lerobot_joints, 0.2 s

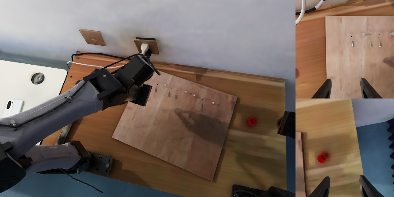R joints -5 64 48 -54 3 5, 236 -330 125, 32 -6 -95, -17 -99 0, 51. L joints -37 80 58 -46 -8 -25, 267 147 121, 37 -9 -93, -19 -98 2, 49. Camera 46 12 738, 31 16 -94, 21 -97 -10
{"right_j1.pos": -4.5, "right_j2.pos": 64.2, "right_j3.pos": 47.9, "right_j4.pos": -54.2, "right_j5.pos": 2.7, "right_j6.pos": 5.1, "right_grip.pos": 56, "left_j1.pos": -36.7, "left_j2.pos": 80.5, "left_j3.pos": 57.5, "left_j4.pos": -45.9, "left_j5.pos": -7.8, "left_j6.pos": -24.8, "left_grip.pos": 53}

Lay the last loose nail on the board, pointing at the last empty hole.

{"right_j1.pos": -4.5, "right_j2.pos": 64.2, "right_j3.pos": 47.9, "right_j4.pos": -54.2, "right_j5.pos": 2.7, "right_j6.pos": 5.1, "right_grip.pos": 57, "left_j1.pos": -38.0, "left_j2.pos": 76.2, "left_j3.pos": 58.4, "left_j4.pos": -54.3, "left_j5.pos": -8.1, "left_j6.pos": -25.5, "left_grip.pos": 55}
